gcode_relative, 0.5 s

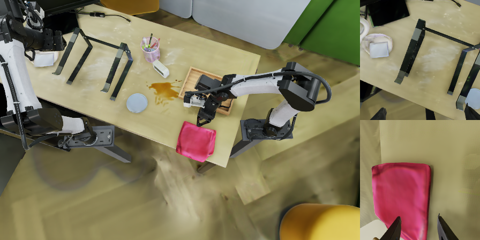R 47 -93 41, -39 42 -82, 80 -28 -53, 43. L 277 444 310, 49 0 -87, 0 -100 0, 92. Camera -241 -4 986, 30 0 -95, -4 -100 -1

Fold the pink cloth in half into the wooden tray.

T1 G91 G1 X-3.1 Y1.0 Z-8.2 A0.1 B1.5 C-0.3 S41.7
